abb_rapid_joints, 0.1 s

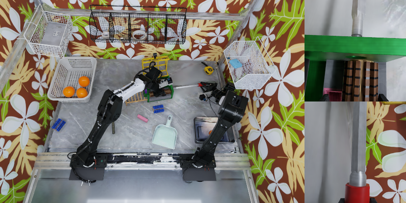R joints -28 127 66 29 -67 -114, 488 -385 69, 72 66 -20, 23 5 97, 24. L joints -38 143 123 -36 20 32, 440 -120 55, 19 -59 -79, -97 -23 -7, 49. Camera -161 -26 981, 49 -2 -87, 0 -100 2
T_ROB_R: MoveAbsJ [-28.1,126.8,65.7,28.7,-66.8,-113.5], vmax, fine, tool0;
T_ROB_R: g_MoveTo 24.1;
T_ROB_L: MoveAbsJ [-38.2,143.1,122.9,-36.4,19.7,32.1], vmax, fine, tool0;
T_ROB_L: g_MoveTo 49.5;

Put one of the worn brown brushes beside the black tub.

T_ROB_R: g_MoveTo 17.9;
T_ROB_L: MoveAbsJ [-38.4,142.5,122.6,-36.4,19.4,32.0], vmax, fine, tool0;
T_ROB_L: g_MoveTo 50.3;
